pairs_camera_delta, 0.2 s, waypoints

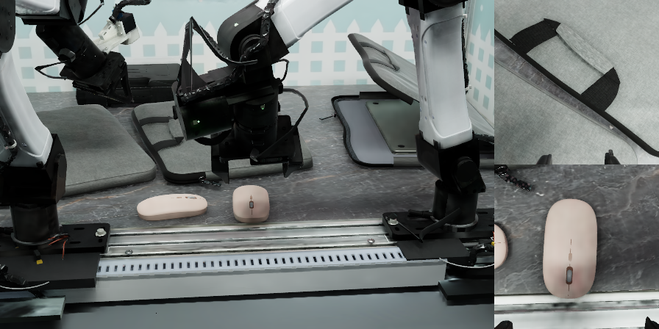R 12 10 990, 1 56 83, 100 -8 4, 78. L -224 -121 1168, 37 48 79, 82 23 -52, 33. Camera 502, 0 -91 -40

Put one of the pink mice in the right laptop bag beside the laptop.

R: position x=-5 y=+6 z=+9 rotation rx=+2.7 ry=+0.7 rz=+3.0 grip=-1 | L: position x=+0 y=+0 z=+0 rotation rx=+0.0 ry=-0.1 rz=+0.0 grip=+1
